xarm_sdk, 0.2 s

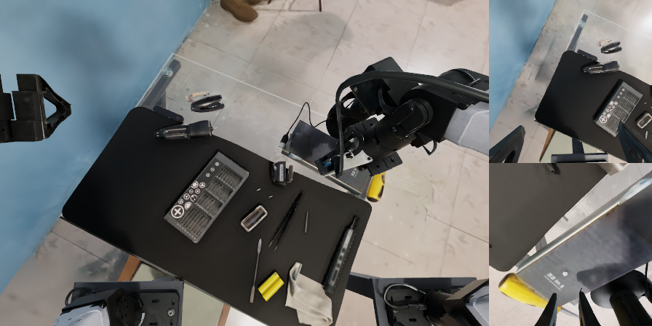R 298 -162 74, 4 2 -100, 93 37 4, 20. L 279 348 317, 48 -2 -87, -2 -100 1, 92. Camera 118 85 587, 32 -2 -95, -1 -100 2
right.set_servo_cartesian([297.6, -162.4, 74.3, 177.8, -0.1, 112.0])
right.set_gripper_position(181)
left.set_servo_cartesian([279.3, 348.2, 316.6, 179.4, -29.0, -0.6])
left.set_gripper_position(850)

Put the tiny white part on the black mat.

right.set_servo_cartesian([291.8, -168.4, 66.9, 179.7, 0.2, 112.0])
right.set_gripper_position(187)
left.set_servo_cartesian([279.4, 348.1, 316.7, 179.4, -29.0, -0.6])
